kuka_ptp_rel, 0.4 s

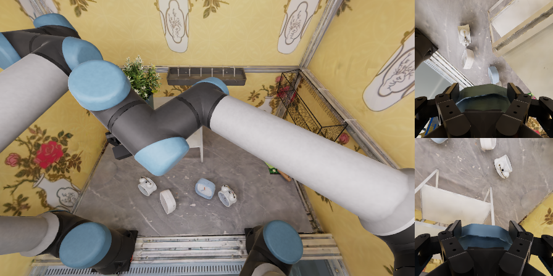R joints -130 -100 100 -113 -101 -157, 257 140 419, 40 18 -90, -42 91 0, 69. L joints -197 -102 93 -73 -114 -72, 360 226 419, -24 -36 -90, 83 -55 0, 70. Camera -65 -63 799, 65 -2 -76, -2 -100 1

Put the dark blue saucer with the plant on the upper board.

R: PTP_REL {A1 -2.60, A2 -1.07, A3 -1.00, A4 2.06, A5 0.85, A6 -1.62}
R: GRIP(69.3)
L: PTP_REL {A1 -1.73, A2 2.14, A3 -3.20, A4 0.63, A5 -0.43, A6 -1.09}
L: GRIP(70.0)
